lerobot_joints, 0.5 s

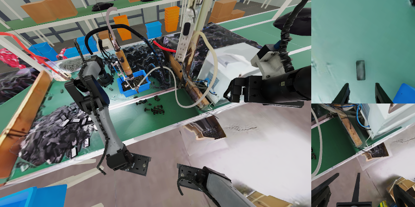R joints -12 76 98 -85 -5 -12, 270 -224 302, 46 -1 -89, 1 -100 2, 93. L joints 32 143 132 -60 -10 -26, 461 507 61, 18 33 -93, 87 -50 -1, 39. Camera 56 1 550, 50 17 -85, 19 -98 -8
{"right_j1.pos": -12.0, "right_j2.pos": 76.3, "right_j3.pos": 97.9, "right_j4.pos": -84.5, "right_j5.pos": -4.9, "right_j6.pos": -11.7, "right_grip.pos": 100, "left_j1.pos": 31.8, "left_j2.pos": 143.0, "left_j3.pos": 132.3, "left_j4.pos": -60.0, "left_j5.pos": -10.5, "left_j6.pos": -26.4, "left_grip.pos": 41}

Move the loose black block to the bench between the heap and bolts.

{"right_j1.pos": -12.0, "right_j2.pos": 76.3, "right_j3.pos": 97.9, "right_j4.pos": -84.5, "right_j5.pos": -4.9, "right_j6.pos": -11.7, "right_grip.pos": 100, "left_j1.pos": 32.6, "left_j2.pos": 146.3, "left_j3.pos": 128.3, "left_j4.pos": -52.5, "left_j5.pos": -10.1, "left_j6.pos": -25.6, "left_grip.pos": 43}
